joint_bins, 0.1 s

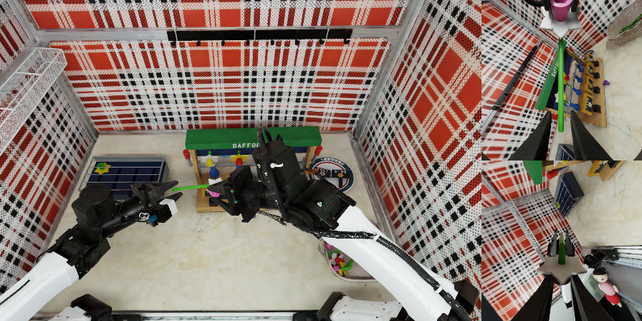R joints 46 68 76 -39 -20 99, 209 -12 358, 33 82 -48, -50 -28 -82, 24. L joints -25 50 34 7 26 60, 265 98 288, 62 -77 -16, -52 -25 -82, 29. Camera -130 -72 877, 64 1 -77, 0 -100 -1

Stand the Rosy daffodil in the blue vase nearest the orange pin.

128 128 128 128 128 128 0 138 136 135 122 140 127 95
